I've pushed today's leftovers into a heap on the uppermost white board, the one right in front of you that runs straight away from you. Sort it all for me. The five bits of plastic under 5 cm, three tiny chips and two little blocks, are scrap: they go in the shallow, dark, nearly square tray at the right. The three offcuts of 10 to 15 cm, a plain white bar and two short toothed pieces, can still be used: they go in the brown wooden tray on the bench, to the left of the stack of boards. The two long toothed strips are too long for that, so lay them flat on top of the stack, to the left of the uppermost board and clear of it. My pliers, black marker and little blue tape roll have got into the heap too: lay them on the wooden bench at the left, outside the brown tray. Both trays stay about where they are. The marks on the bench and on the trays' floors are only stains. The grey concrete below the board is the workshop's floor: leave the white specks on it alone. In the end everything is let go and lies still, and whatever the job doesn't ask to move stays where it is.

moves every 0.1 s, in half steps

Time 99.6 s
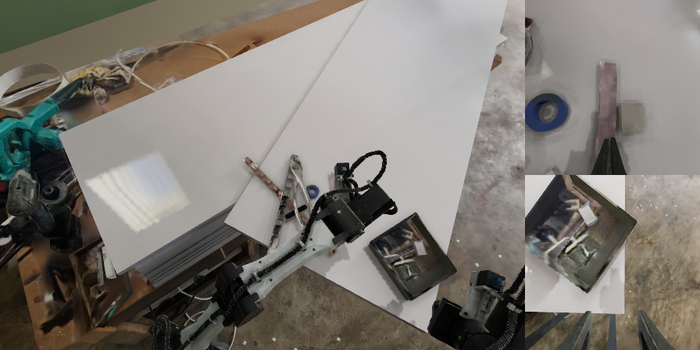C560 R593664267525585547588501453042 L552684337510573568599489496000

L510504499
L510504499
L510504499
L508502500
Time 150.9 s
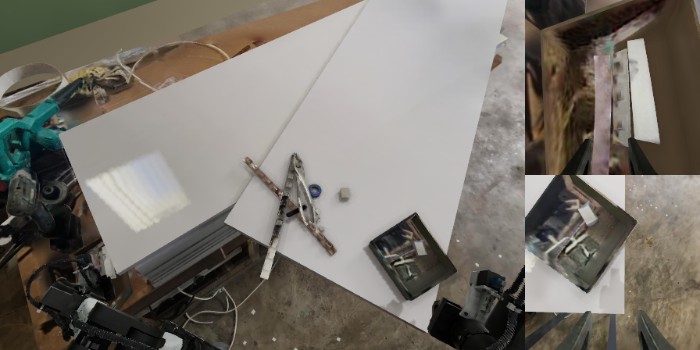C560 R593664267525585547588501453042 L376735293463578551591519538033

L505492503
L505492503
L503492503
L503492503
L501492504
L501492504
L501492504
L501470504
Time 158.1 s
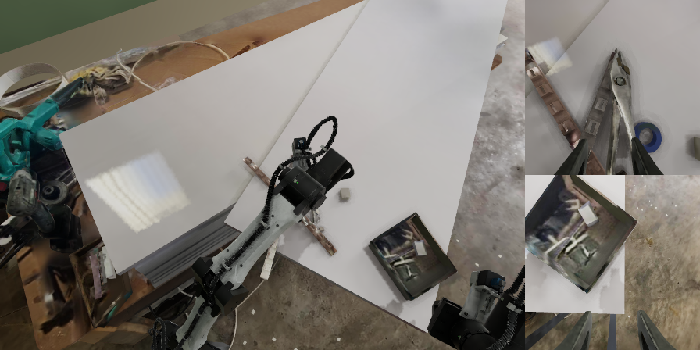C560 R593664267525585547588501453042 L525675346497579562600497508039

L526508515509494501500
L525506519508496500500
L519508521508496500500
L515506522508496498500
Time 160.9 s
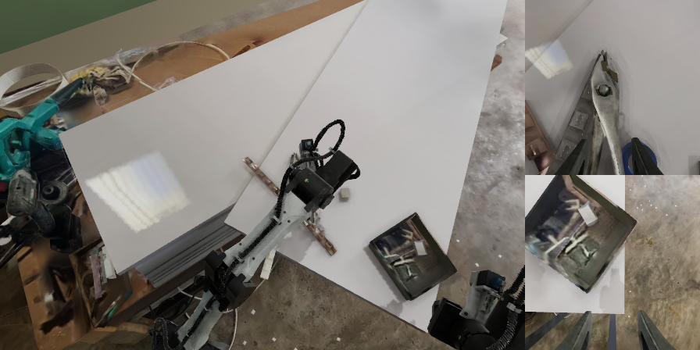C560 R593664267525585547588501453042 L529682351495578563600499509039

L483534520497496509500
L486530523496496508500
L488526521496498508500
L488522514496498508500
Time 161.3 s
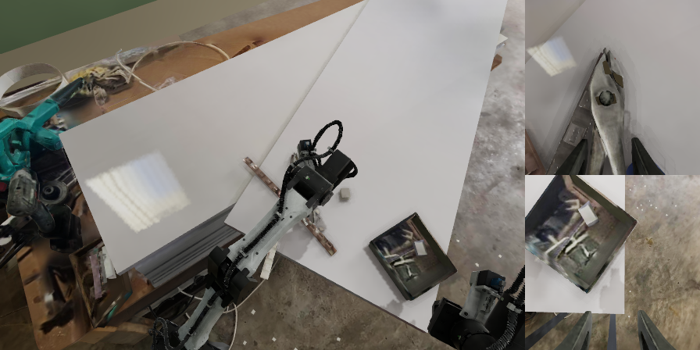C560 R593664267525585547588501453042 L529687353492579561599501511039

L487516506494500506500
L486510502494502506500
L490508503495502504500
L494506502497502503500
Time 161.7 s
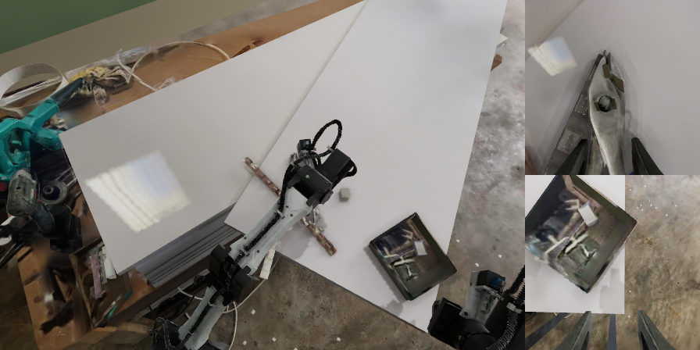C560 R593664267525585547588501453042 L529687354492579561599501512039

L498504501
L498504501
L496504501
L492506496495502504500
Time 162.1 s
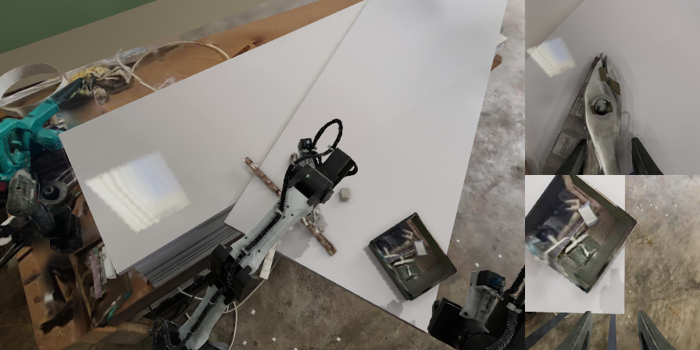C560 R593664267525585547588501453042 L530687355493578562599500512039

L492506496495502504500
L492506494495502504500
L492506494495502504500
L492506494495502504500
L492506494495502504500
L492506494495502504500
L492506494495502504500
L492506494495502504500
L492506494495502504500
L492506496
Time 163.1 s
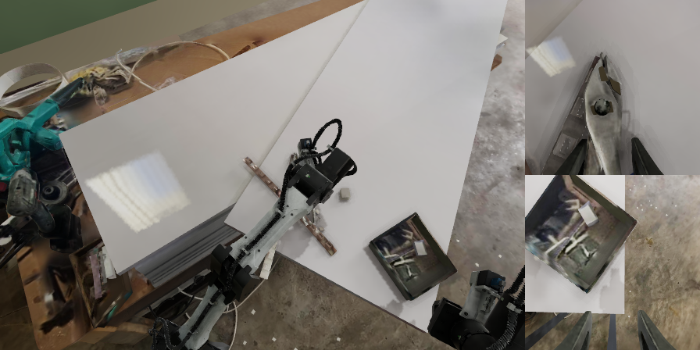C560 R593664267525585547588501453042 L529688355493579561599501511039

L494504495
L496504495
L497502497
L497502497
L497502497
L497502497
L495502497
L497502497
L497502497
L495502497
L495502497
L495502497499500503461
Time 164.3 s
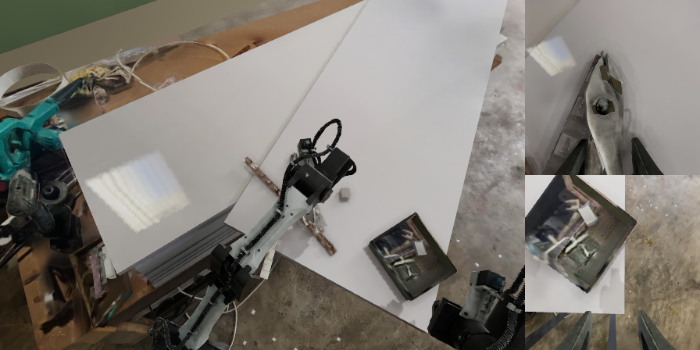C560 R593664267525585547588501453042 L529688355493579561599501511033

L497502497499500503461
L497502497501500502475
L497502497501500502475
L497502497501500502475
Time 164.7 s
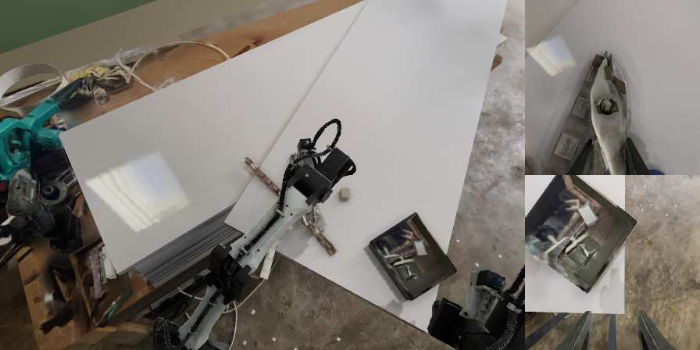C560 R593664267525585547588501453042 L529688355493579561599501510027

L494490495503500501490
L489476493507500502490
L491460490512502498490
L490444488517504495490
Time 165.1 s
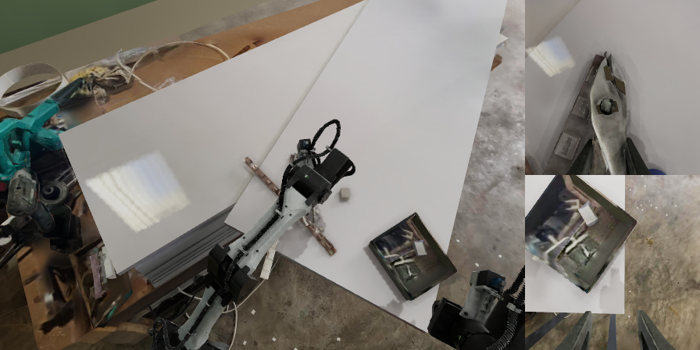C560 R593664267525585547588501453042 L529688354493579561599501510027

L493414490524504490490
L498382494529504485490
L502388499527504487490
L501398502522502491490
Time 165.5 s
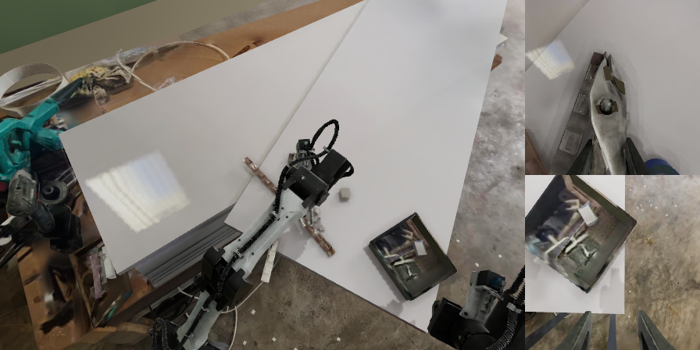C560 R593664267525585547588501453042 L528685354495578563600501507027

L496400501522500491490
L496406501520500491490
L500436506517498493490
L501450510514498491490
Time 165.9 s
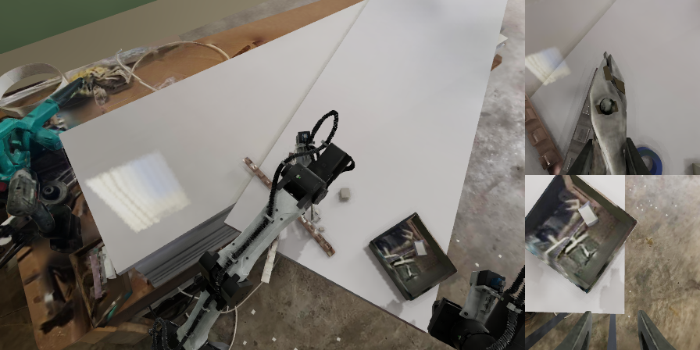C560 R593664267525585547588501453042 L528675353498575567600496506027

L507460515515498489490
L509468514512498492490
L510470512512500492490
L510466512514498491490
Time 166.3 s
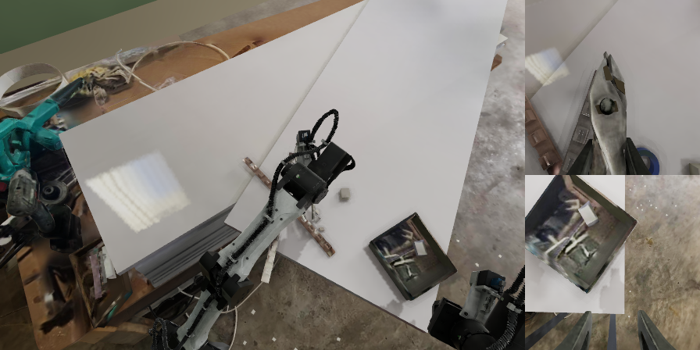C560 R593664267525585547588501453042 L528675354499574567600496506026

L509468510512498492490
L509468510512498492490
L509468510512498492490
L509466510512498492490
L507466508514498491490
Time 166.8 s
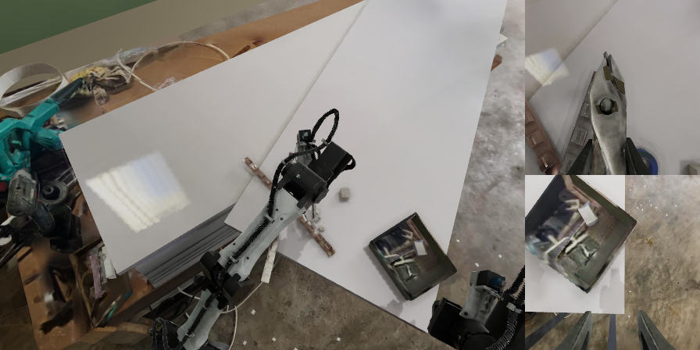C560 R593664267525585547588501453042 L528675354499574567600495506026

L506468506512498492490
L504474505510498493490
L504464507512498492490
L506464506512498492490
L506462505512498492490
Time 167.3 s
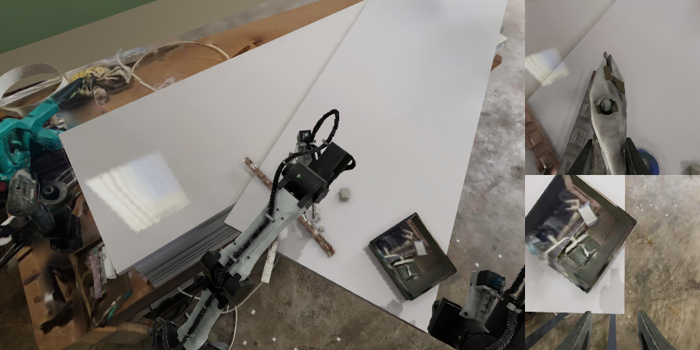C560 R593664267525585547588501453042 L528675354499574567600496506026

L504464505512498492490
L504468505512498492490
L504470505510498493490
L504470505510498493490
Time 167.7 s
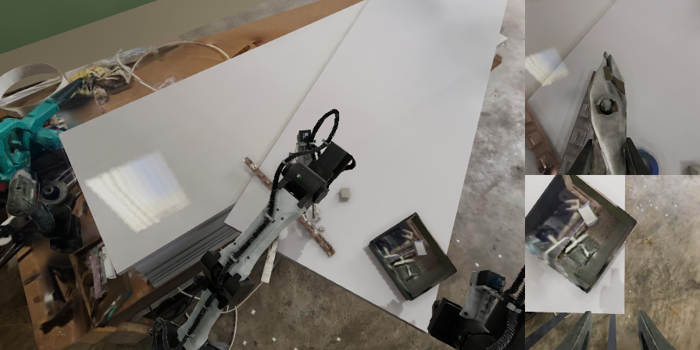C560 R593664267525585547588501453042 L528675354499574567600496506026

L504466505512498492490
L504464505512498492490
L497464503512498492490
L492464500512498492490
L475464495512498492490
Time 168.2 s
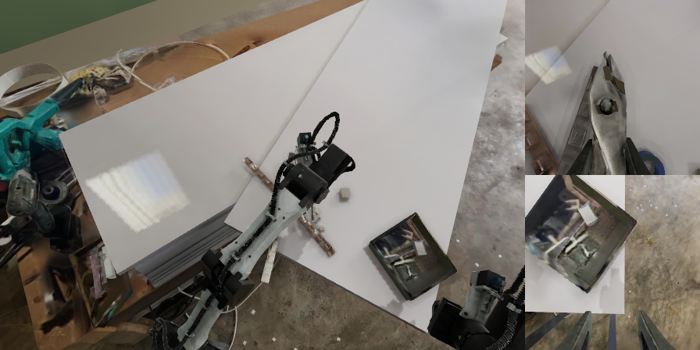C560 R593664267525585547588501453042 L528680354496576565600499506026

L462444491517498486490
L441418487522496483490
L433402487526496477490
L427404487527494479490
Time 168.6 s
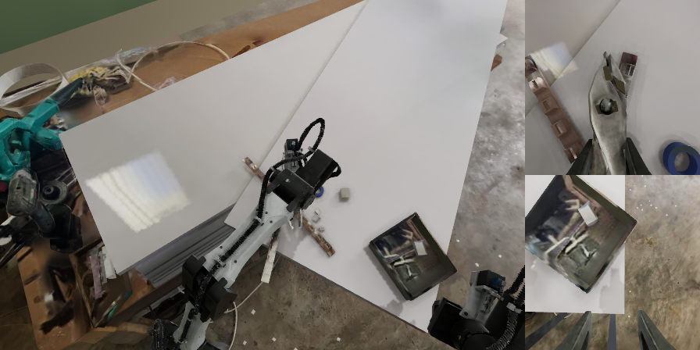C560 R593664267525585547588501453042 L517680350494577564600501508026

L426420484524496482490
L445434490520496483490
L443444486519496486490
L441446485519496486490
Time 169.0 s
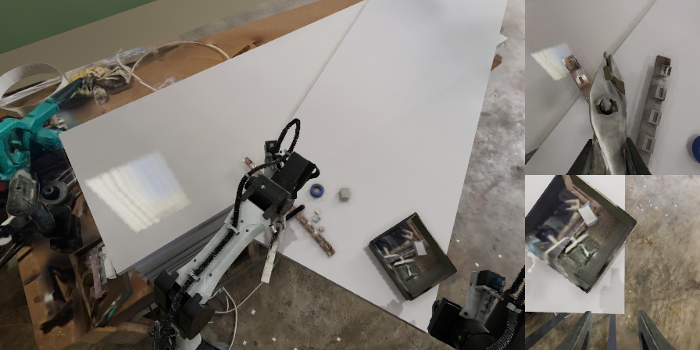C560 R593664267525585547588501453042 L506678346493576564599500512026

L426446479517496486490
L448440487519498486490
L446438488520498485490
L445446484519498488490
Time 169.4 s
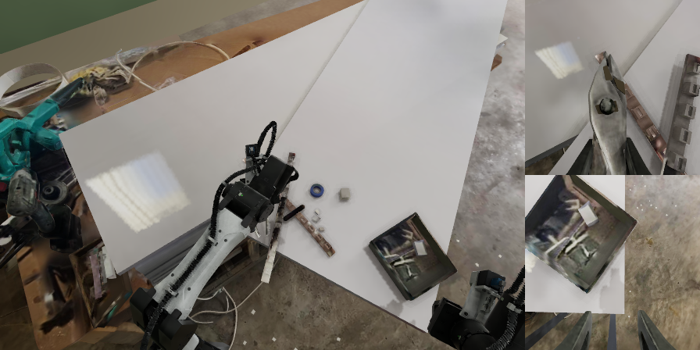C560 R593664267525585547588501453042 L495676343491576564599499514026

L430456476517496488490
L441452485517496488490
L441450485519496488490
L440450483518498490490
